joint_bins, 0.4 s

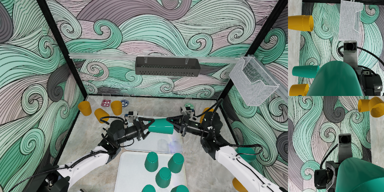R joints 16 78 51 20 -54 88, 326 -67 300, 34 94 -7, -6 -5 -100, 8. L joints -31 81 43 36 31 -90, 320 12 266, 46 -89 -3, 3 -1 100, 64. Camera -46 39 852, 69 3 -72, 5 -100 1

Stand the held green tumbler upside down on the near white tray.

127 127 125 133 131 132 100 128 128 128 129 128 128 64
